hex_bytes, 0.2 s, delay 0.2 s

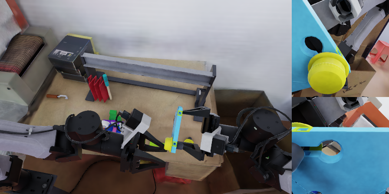R 88 433 209, -98 1 20, 15 -64 75, 81. L 38 439 139, 98 4 -22, -19 -37 -91, 42. Camera 673, 0 81 58, 100 0 0

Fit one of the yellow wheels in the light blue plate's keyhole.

8068137F47FD7B87FC4788038087577FB800814890
